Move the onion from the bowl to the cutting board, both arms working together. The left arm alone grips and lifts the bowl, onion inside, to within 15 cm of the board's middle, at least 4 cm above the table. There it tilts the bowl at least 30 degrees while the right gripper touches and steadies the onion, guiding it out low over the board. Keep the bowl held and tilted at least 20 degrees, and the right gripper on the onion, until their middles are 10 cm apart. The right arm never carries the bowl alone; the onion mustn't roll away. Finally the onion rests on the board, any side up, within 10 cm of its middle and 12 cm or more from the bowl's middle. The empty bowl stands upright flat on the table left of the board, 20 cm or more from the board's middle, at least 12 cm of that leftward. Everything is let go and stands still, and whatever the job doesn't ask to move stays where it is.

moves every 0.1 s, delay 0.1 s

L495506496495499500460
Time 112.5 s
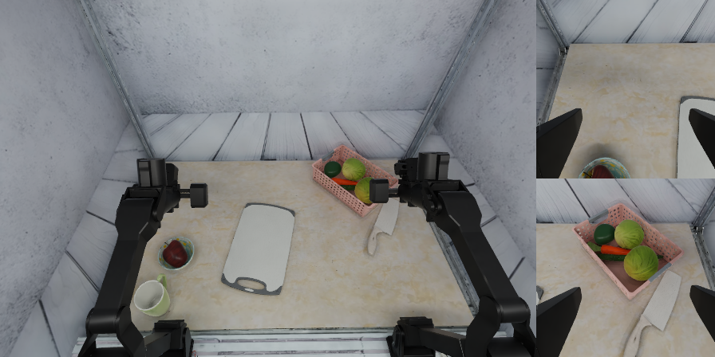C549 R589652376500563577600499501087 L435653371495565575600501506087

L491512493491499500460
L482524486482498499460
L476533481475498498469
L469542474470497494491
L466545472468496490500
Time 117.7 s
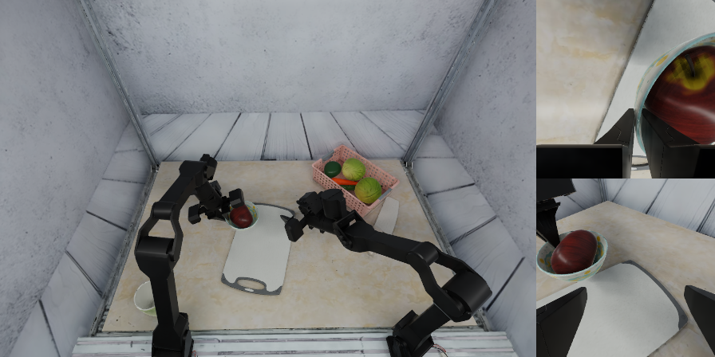C549 R514685377430541559567506574078 L466699376529596497593472522003

R471509501503491503500 L528498515501501503498
R480505501502494502500 L518499510
R491502501501497501500 L508500505
R497500501 L502499502
hold
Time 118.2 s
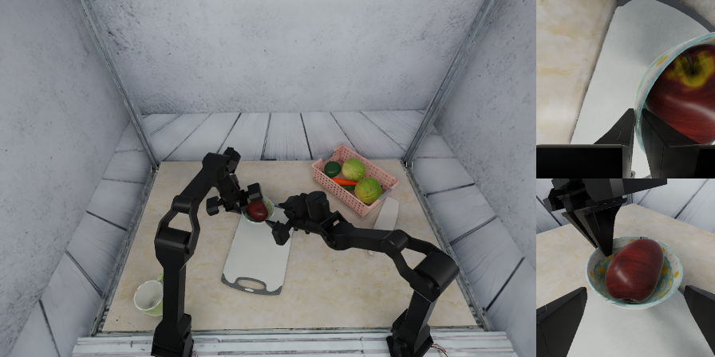C549 R502690377422537551557507582078 L477699381525597497595476521003

hold
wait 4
R496499502
R494500505501500498500
R488501508
R484503511501500498500
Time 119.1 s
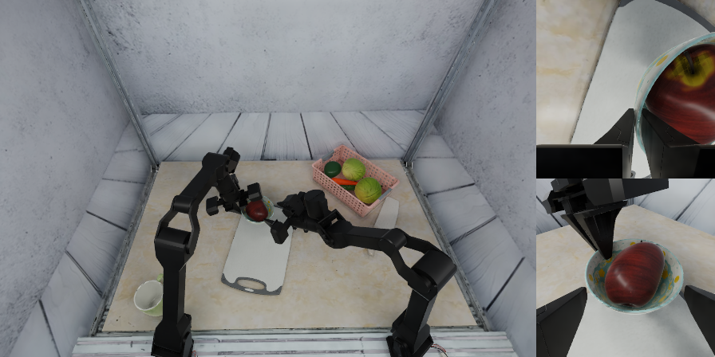C549 R500690379423538551556505583078 L476699381525597497595476521003

R481506512
R481508513
R482509512
R483508512
R487506509
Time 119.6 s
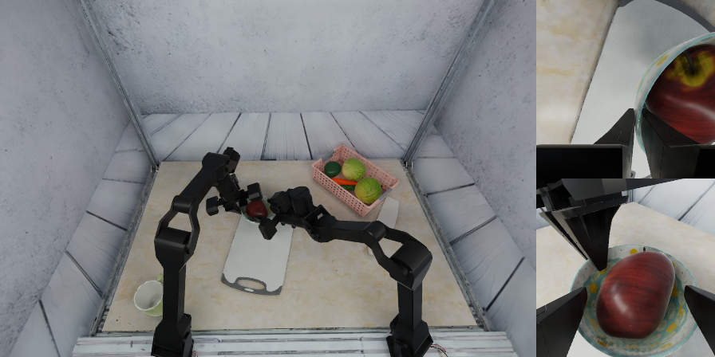C549 R491695385423539551556503583078 L476699381525597497595476521003

R491503506
R496501503
R498500501
hold
hold
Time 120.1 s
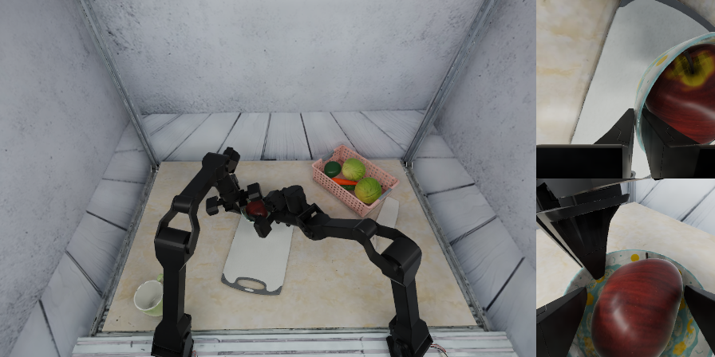C549 R489695386423538551556503583078 L476699381525597497595476521003

hold
R500502500499500500495 L501500500500501500505
R500502500499500500495
R500502500501500502490 L500499500501500502500
R499502499501499504490 L500498500502500505500
R500503500502500510490 L499496500503500511500
R500500501504500515490 L499493501505500517500
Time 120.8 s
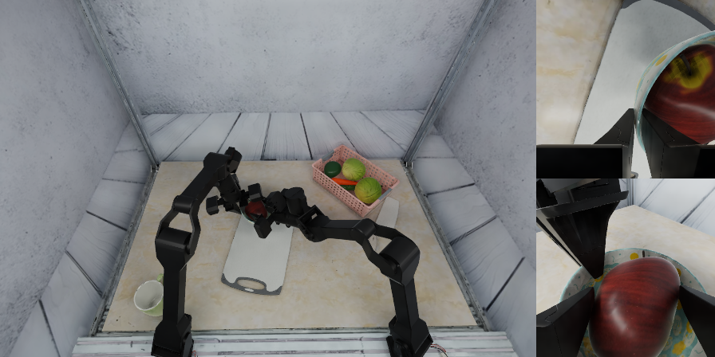C549 R489696387422534552556505582065 L476699381520598498596480520003

R500499500505500520490 L499490501506500522500
R500498500506500522490 L499489501507500524500
R500497499506499521490 L499490500506500523500
R502496499506499519495 L500491500506500521500
R503495499505500514495 L498495502504500514500
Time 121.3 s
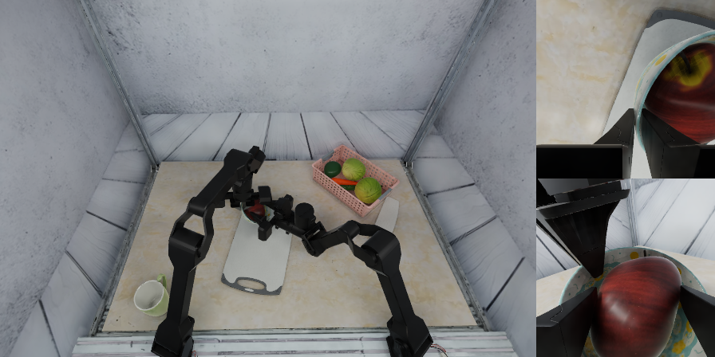C549 R488695387416502554553516583061 L475694382483598508597515519003

R503495498504501510495 L495498503503500509500
R505495497504501506505 L489501507501500505500
R507496495504501504500 L484503510501500503500
R508496489501502500500 L472501511
R508497484498503496500 L463499510501500502500
